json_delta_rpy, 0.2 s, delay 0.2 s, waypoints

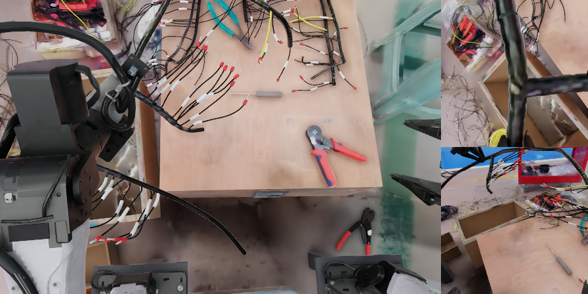R 255 -199 639, 40 88 -27, 91 -41 -1, 91. L 337 288 619, 62 3 -79, -49 -77 -42, 11. Camera 157 137 1096, 23 -7 -97, -3 -100 7

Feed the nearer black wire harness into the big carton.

{"right": {"position": {"x": -0.3, "y": 0.1, "z": 0.0}, "rotation": {"roll": -0.3, "pitch": 0.6, "yaw": 0.2}}, "left": {"position": {"x": -33.1, "y": 112.5, "z": 50.0}, "rotation": {"roll": 16.4, "pitch": -6.7, "yaw": 19.3}, "grip": 0.00}}
